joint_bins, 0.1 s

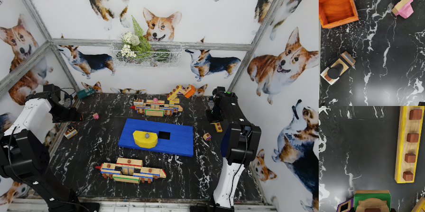R joints -9 122 109 -68 4 -11, 448 -376 103, 14 -9 -99, 6 -99 10, 30. L joints 19 107 96 -63 4 11, 396 421 152, 28 2 -96, 13 -99 2, 84. Camera -49 -51 803, 65 0 -76, 2 -100 2

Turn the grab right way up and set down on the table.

136 113 124 126 128 123 0 130 148 147 128 126 121 231
